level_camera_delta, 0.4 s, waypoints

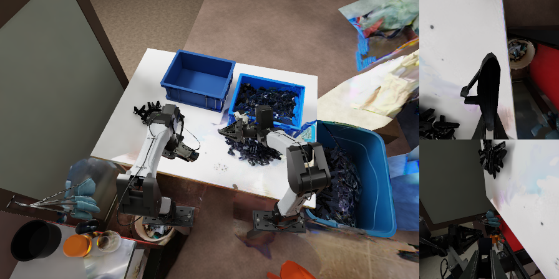R 52 816 463, -96 27 11, 25 95 -17, 13. L -152 824 366, 0 100 0, -41 -1 -91, 10. Camera 959, -1 89 46, 100 1 0

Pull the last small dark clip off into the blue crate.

R573444580528504466487 L411515447499441500490
